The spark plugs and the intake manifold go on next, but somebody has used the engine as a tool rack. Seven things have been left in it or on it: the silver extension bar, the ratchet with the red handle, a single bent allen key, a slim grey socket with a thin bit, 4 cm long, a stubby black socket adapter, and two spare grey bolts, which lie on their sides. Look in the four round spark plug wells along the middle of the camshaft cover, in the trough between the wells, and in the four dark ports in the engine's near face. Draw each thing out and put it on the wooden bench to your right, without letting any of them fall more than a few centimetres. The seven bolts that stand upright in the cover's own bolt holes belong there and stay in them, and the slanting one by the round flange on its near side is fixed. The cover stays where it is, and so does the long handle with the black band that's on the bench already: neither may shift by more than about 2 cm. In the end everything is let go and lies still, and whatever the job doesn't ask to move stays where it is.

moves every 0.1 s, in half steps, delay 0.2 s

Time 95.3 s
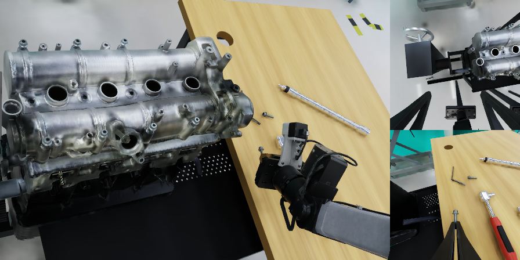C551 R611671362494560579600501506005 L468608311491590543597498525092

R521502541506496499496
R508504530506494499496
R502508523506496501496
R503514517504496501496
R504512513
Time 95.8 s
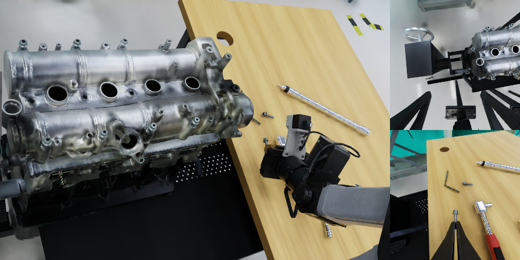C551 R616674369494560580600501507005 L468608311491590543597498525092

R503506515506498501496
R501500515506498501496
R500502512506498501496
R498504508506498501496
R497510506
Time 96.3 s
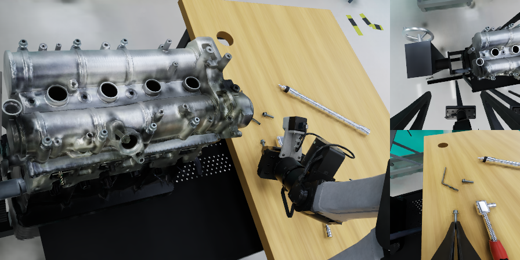C551 R617679371494560580600501507005 L468608311491590543597498525092

R497506504
R496502499
R496498499
R496500497
R495502495
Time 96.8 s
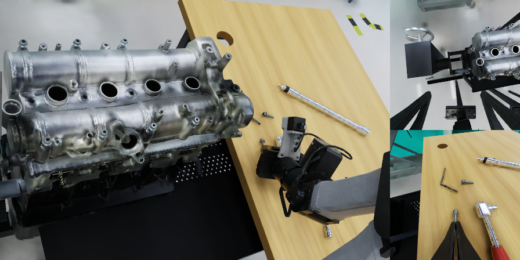C551 R618680372494559581600500507005 L468608311491590543597498525092

R495502495
R495504495
R495504493498498502518
R497506493498498502518
R499506494498500500513
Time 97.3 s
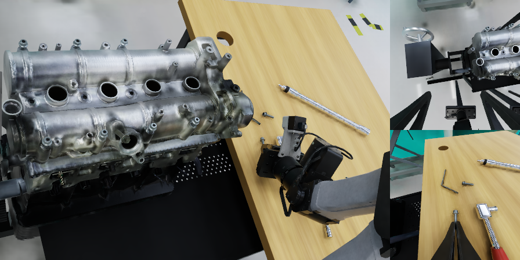C551 R617679373493558581600501508007 L468608311491590543597498525092

R499506494
R499506494
R499504496
hold
hold
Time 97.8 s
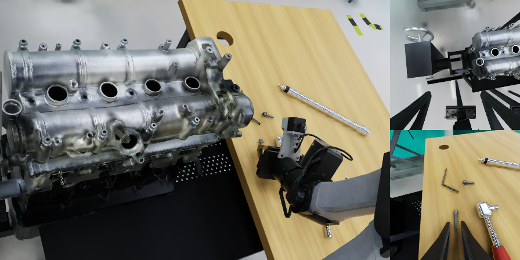C551 R617680372493558581600501508021 L468608311491590543597498525092

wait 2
R501484494
R503468486
R487444463504498501511
R470428443506494501511
R452442432506492503506
R438464429501488506500
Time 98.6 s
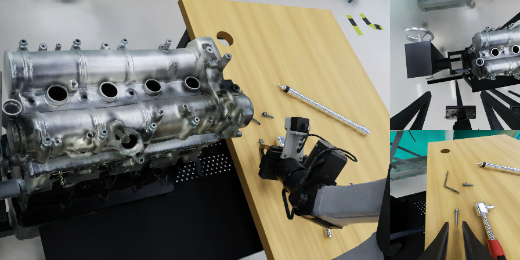C551 R616674369493555583600500508029 L468608311491590543597498525092

R430486429498488508500
R449498445494492509500
R453496450497496507500
R449494449497498507500
R435490438498496508500
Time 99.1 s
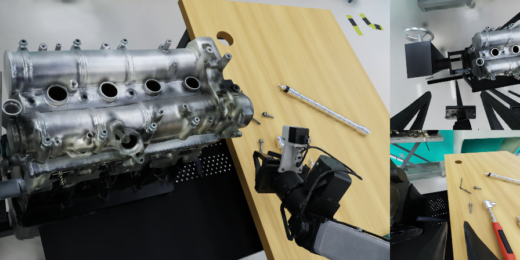C551 R606665358486549586599499517032 L468608311491590543597498525092

R458496453497502507500
R464504454495506507500
R459512449491508504500
R442508440495504505500
R468504457495508503500
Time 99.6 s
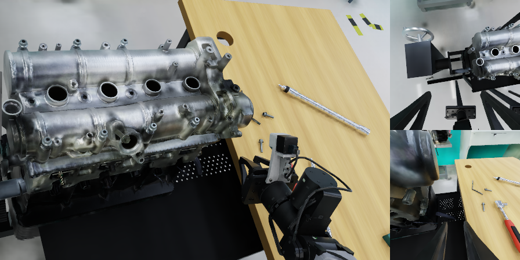C551 R595661350480544587597500523032 L468608311491590543597498525092

R477512461493514503500
R473516460491516502500
R450512452494512501500
R476506467498516502500
R482502476500520502500
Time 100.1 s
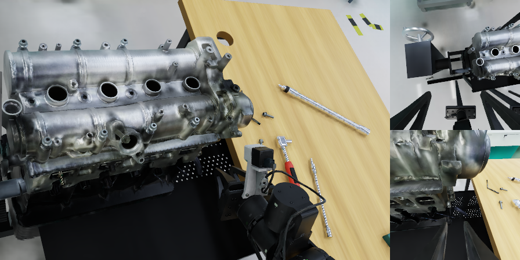C551 R581660341473543586595500530032 L468608311491590543597498525092

R478494479504522503500
R451494470506514503500
R466480487509516508500
R461456501515518515500
R447446502519516520500
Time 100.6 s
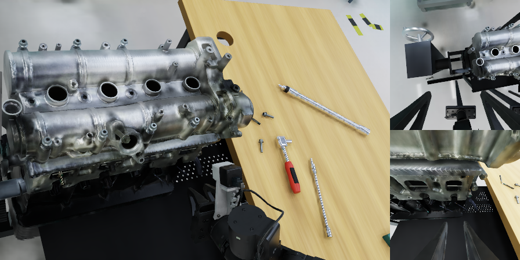C551 R568665331470547583594497535032 L468608311491590543597498525092

R420446493520508522500
R441454499517510520500
R443456501517512520500
R433450499518510524500
R412456491519504520500
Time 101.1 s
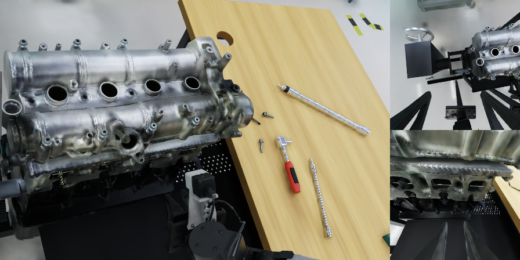C551 R557665326469544584593493537032 L468608311491590543597498525092

R434460495515504519500
R441458499515506519500
R445460500513506519500
R442466497513504515500
R450470496511504514500
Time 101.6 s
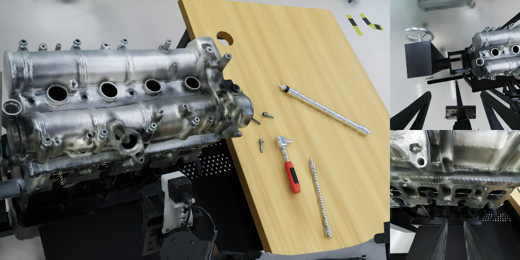C551 R544663324465536587592495539032 L468608311491590543597498525092

R460472498510504512500
R465472499508504510500
R469474500509504508500
R473478501507504505500
R478480500507504503500
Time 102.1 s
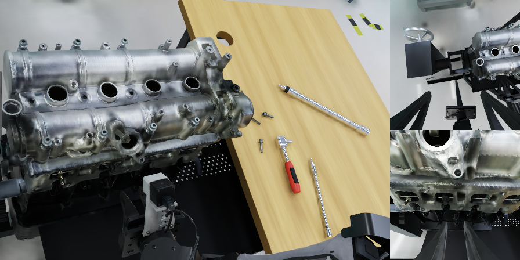C551 R535661322461531587591498541032 L468608311491590543597498525092

R478480500507504503500
R476482499507502503500
R480484500506504503500
R485484501506504503500
R489482502506504503500
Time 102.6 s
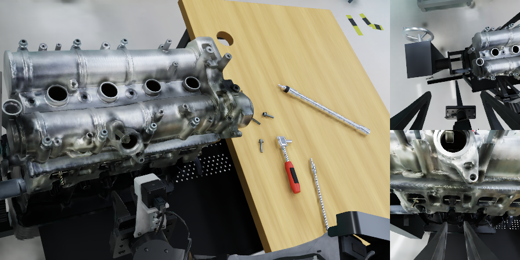C551 R532661321460529587591498542032 L468608311491590543597498525092

R493484503504504503500
R495486503504504503500
R495488503504506501500
R496488501
R498492502
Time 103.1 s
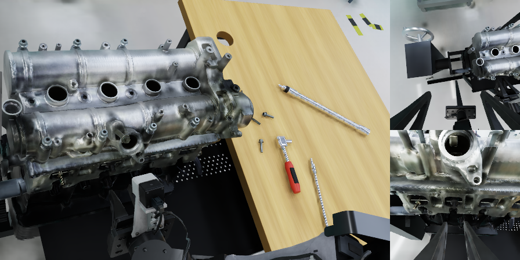C551 R531660321460527588591499542032 L468608311491590543597498525092

hold
R504506501
R504506501
R502506498
R502506498
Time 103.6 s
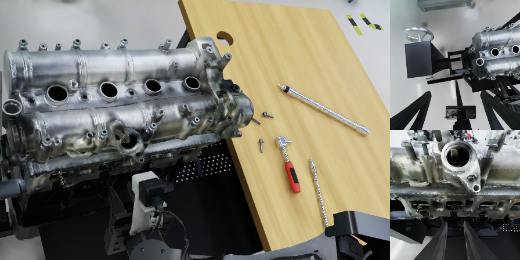C551 R530658322461525589592500540032 L468608311491590543597498525092

R500504500
hold
hold
hold
R495500507504498503500
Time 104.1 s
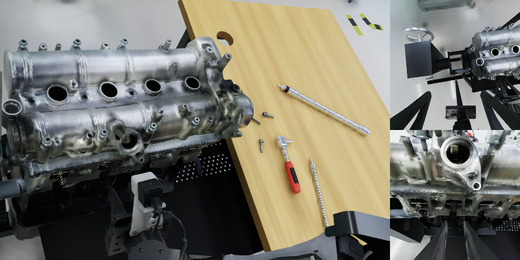C551 R530658322462526589592498540032 L468608311491590543597498525092

R491500515507498505500
R487496524511498508500
R484488530512498512500
R484482530511498514500
R485480524509496514500
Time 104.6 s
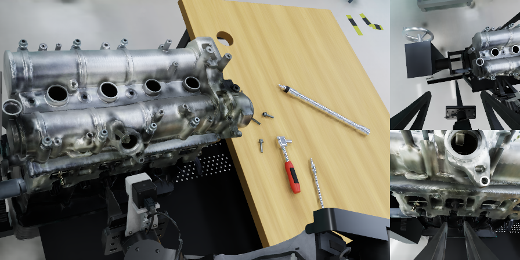C551 R529661323462524590592495540032 L468608311491590543597498525092

R484480519506494513500
R484480519504494513500
R484482519502494511500
R483486515502494509500
R483486513502494509500
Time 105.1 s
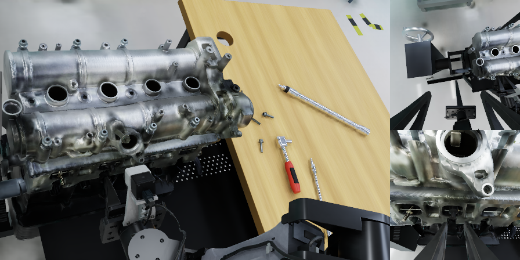C551 R528660327463520591592495539032 L468608311491590543597498525092

R486488511502494509500
R488488510502496509500
R489486506500496508500
R491486504500496508500
R491486504500496508500
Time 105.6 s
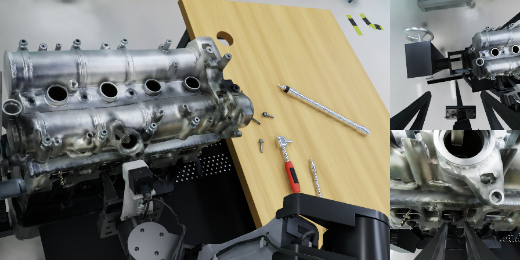C551 R527660329462519591592496539032 L468608311491590543597498525092

R493488505500496508500
R493488503500496508500
R496490501501496506500
R498492500
R500494500
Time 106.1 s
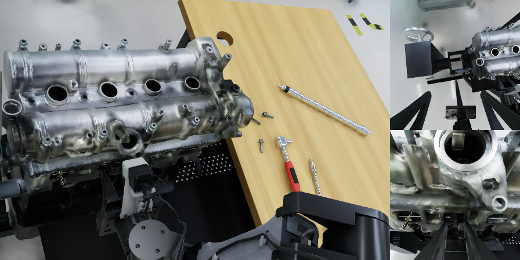C551 R526659330461519590591498540032 L468608311491590543597498525092

hold
hold
R504498501
R504500501
R504500501
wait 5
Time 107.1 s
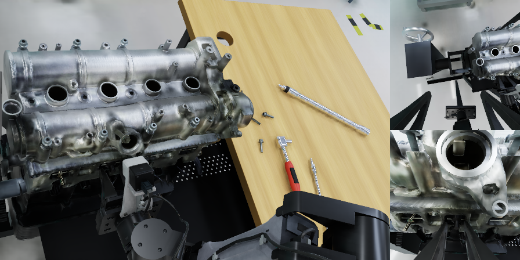C551 R526659330459518590591499541032 L468608311491590543597498525092

hold
hold
R500498500500500500468
R500498500500500500468
R500500500500500500487
R500500500500500500487
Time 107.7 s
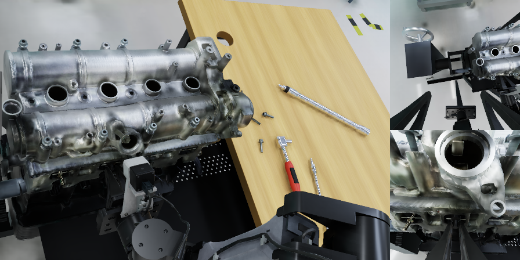C551 R526659330459518590591499541014 L468608311491590543597498525092

R500500500500500500487
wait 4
R505500487
R511498474
R524496452
R533496433
R557502446496508499490
R579508471493514497490
R595514504489520494490
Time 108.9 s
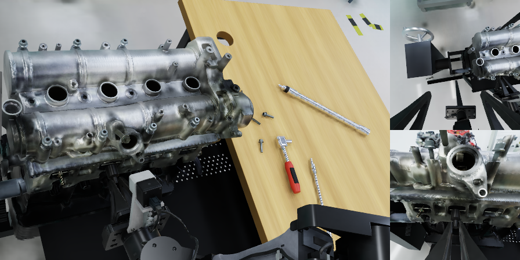C551 R528657322456517588589500545015 L468608311491590543597498525092

R599520523487520491490
R599528534486518487490
R571532524491512486490
R562534518486508487490
R563536520484506487490
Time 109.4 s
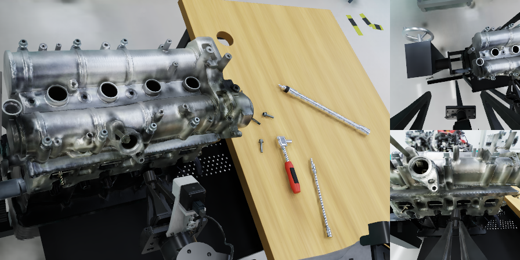C551 R546655324464520591593503536015 L468608311491590543597498525092

R582530528482508488490
R560530518486504489490
R554536515483502484490
R560544518481502482490
R579542525479506482490
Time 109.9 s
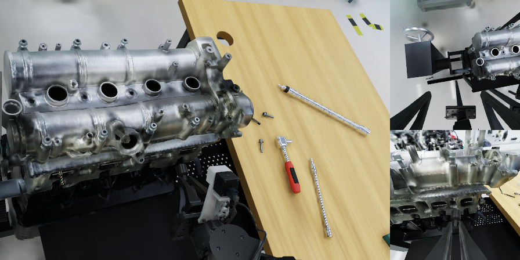C551 R558655329470524592596506529015 L468608311491590543597498525092

R555538513483500484490
R549542510479496482490
R555548513475496481490
R573544522475500483490
R547542509479496484490
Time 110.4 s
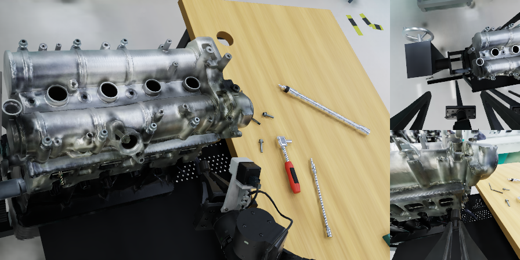C551 R572658336477532592597506522015 L468608311491590543597498525092

R538546505474492485490
R539546510474490487490
R563540522474498489490
R536524515481494492490
R525514517482490497490
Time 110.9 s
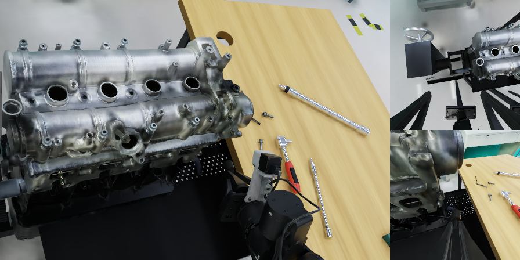C551 R588662341488542590599503512014 L468608311491590543597498525092

R530508526484490497490
R553504541484498497490
R530494534490494498490
R525488539496488499490
R536482548502490500490
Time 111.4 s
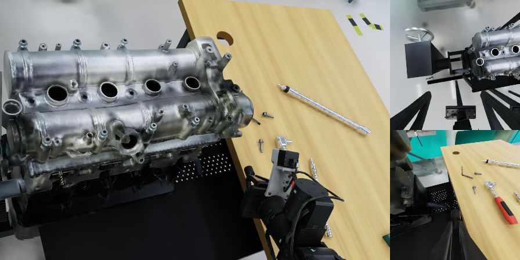C551 R602669344496555583600501505014 L468608311491590543597498525092

R558480558502494500490
R537476552506492499490
R531480551508488500490
R532480553512488500490
R542488555510490500490
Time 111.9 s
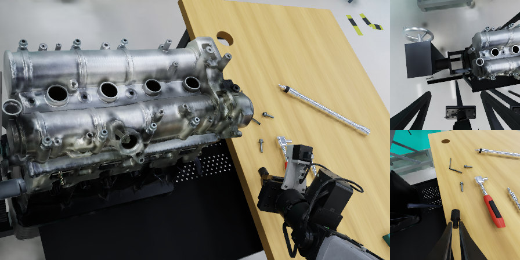C551 R612672348497562578600502502014 L468608311491590543597498525092

R531484549511490498490
R516488544513488498490
R509496538513490498490
R508504532510492500490
R506502530510492500490
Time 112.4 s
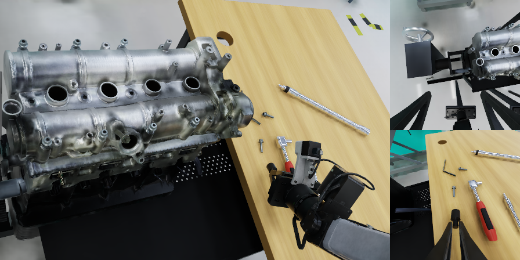C551 R619674353495562579600502505014 L468608311491590543597498525092

R507498528510494500490
R503496525510494500490
R500500522508494500490
R498504520506494499490
R497510516506496501490
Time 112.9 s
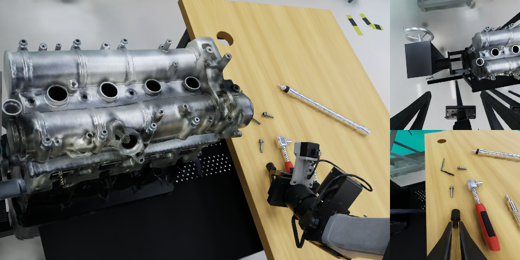C551 R621677355494561579600502506014 L468608311491590543597498525092

R497508514504496501490
R496504509
R495504507
R493506505
R493506505
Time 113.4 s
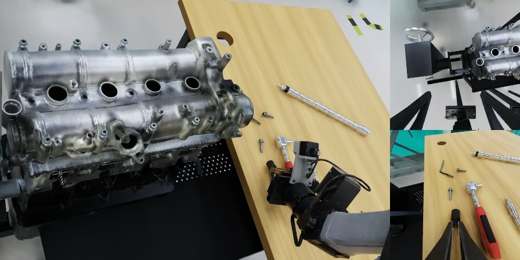C551 R622677357495559581600500506014 L468608311491590543597498525092

R493508505
R493506503
R494504501500496502518
R496504499500498502518
R496504499498498502515
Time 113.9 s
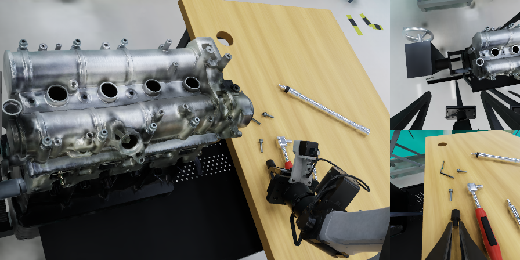C551 R621678357494558581600500507015 L468608311491590543597498525092

hold
hold
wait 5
R502484492
R501466486
R479446471502500500495
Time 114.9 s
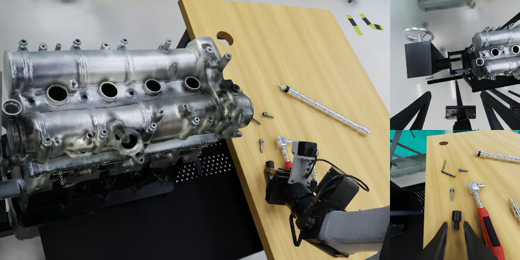C551 R621678357493558581600501508031 L468608311491590543597498525092

R457440459502500500495
R435466449
R420504438491502506500
R424534432482508509500
R455538447482514507500
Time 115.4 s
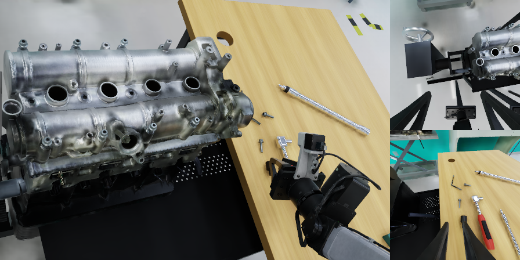C551 R615664355491551586599497513027 L468608311491590543597498525092

R462524456489516506500
R461520458493516505500
R446516453497512504500
R468514463500514502500
R474514466502516502500
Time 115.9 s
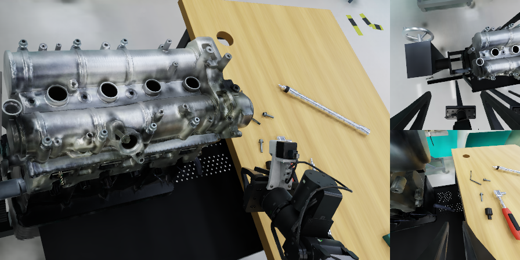C551 R595665346482553583598500521027 L468608311491590543597498525092

R472514466504516503500
R452508462507510503500
R474504475507514503500
R481500480509516504500
R475498481513516505500
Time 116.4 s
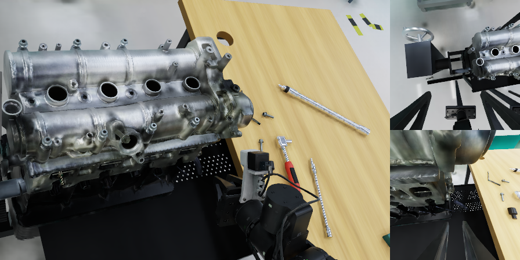C551 R580665338474550582596501529027 L468608311491590543597498525092

R452494474517508507500
R468490488519512508500
R473482495520516512500
R464474495524516515500
R443470487523510517500
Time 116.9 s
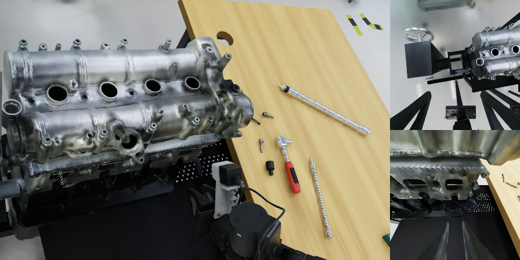C551 R568666331469548582593498536027 L468608311491590543597498525092

R458464496523512519500
R453454501522514523500
R439444500523514527500
R422448491522510525500
R444456497518512524500
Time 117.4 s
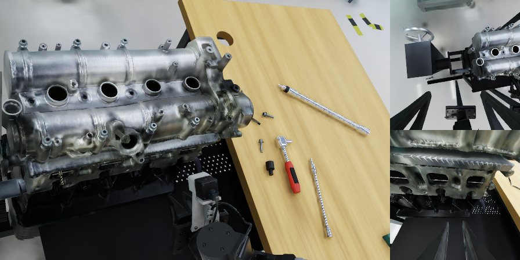C551 R559668326467544584592493539027 L468608311491590543597498525092

R450460496516516521500
R444464493513516519500
R430468484511512516500
R451470492511512516500
R457478492510514512500
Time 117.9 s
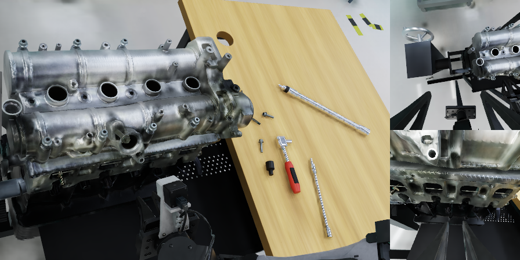C551 R541663321462536585590495543027 L468608311491590543597498525092

R451482489510514510500
R432480483510510510500
R456486487509512508500
R465490491507512505500
R471492492507512503500
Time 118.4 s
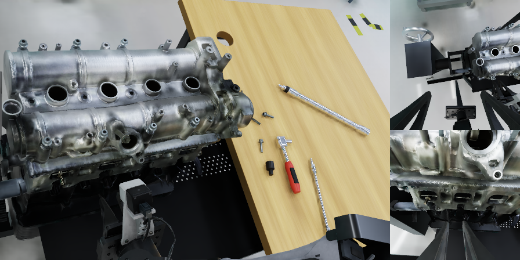C551 R526660317458531585590499544027 L468608311491590543597498525092

R467496490508510500500
R475498491506510499500
R485500495507512497500
R492502498507512497500
R496504499507512497500
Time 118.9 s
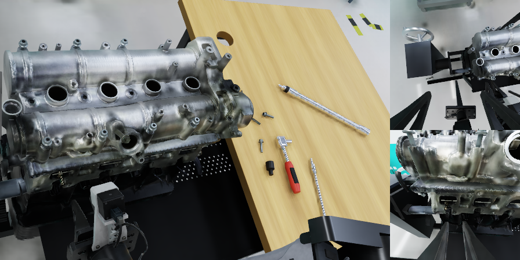C551 R516659314457528586589501545027 L468608311491590543597498525092

R500504500507510497500
R500502500507510497500
R500502500507510497500
R498502498507510497500
R502504500507510497500
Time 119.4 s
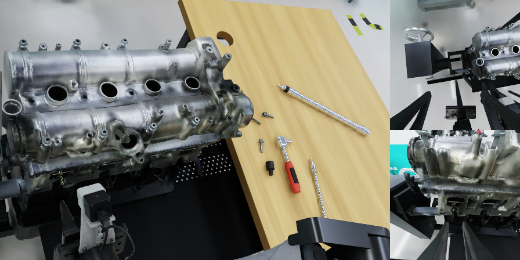C551 R512658313457528586589501545027 L468608311491590543597498525092

R510504502505510497500
R513504505505510497500
R515504505505510497500
R513502505504510499500
R513502505504512499500
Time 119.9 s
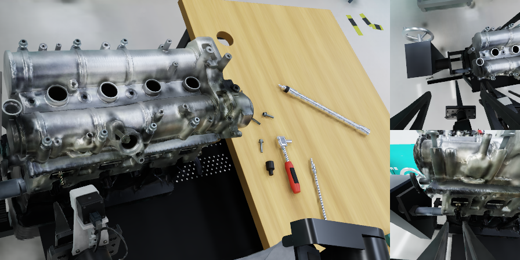C551 R509658312457527586589500545027 L468608311491590543597498525092

R511502504504510499500
R509502504504506499500
R507502503
R506502501
R504502501
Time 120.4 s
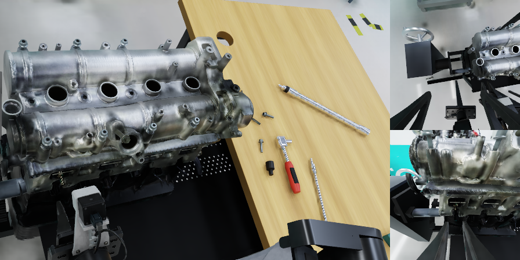C551 R511658312460526588591499541027 L468608311491590543597498525092

R502504498
R502504498
hold
hold
hold
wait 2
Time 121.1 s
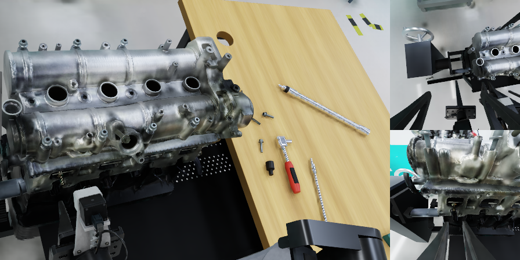C551 R511659312461525588591499541027 L468608311491590543597498525092

hold
hold
R495500507
R491502515
R485502524
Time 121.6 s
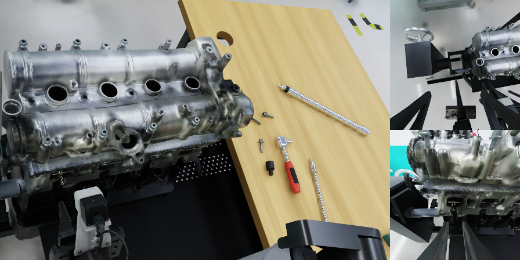C551 R511659312461525588591499541027 L468608311491590543597498525092

R481502527
R479498533
R477494526
R475490522
R473488521497498506500
